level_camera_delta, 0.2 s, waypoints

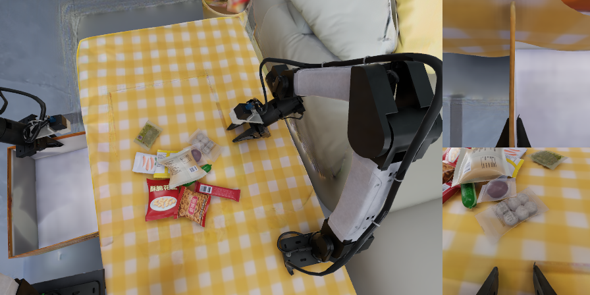R 94 597 264, -76 58 -29, -35 1 94, 34. L -413 664 243, 40 91 12, 29 0 -96, 4. Camera 612, 9 93 35, 100 -9 0

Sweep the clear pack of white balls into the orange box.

R500514500499499500499 L500500500500500500496
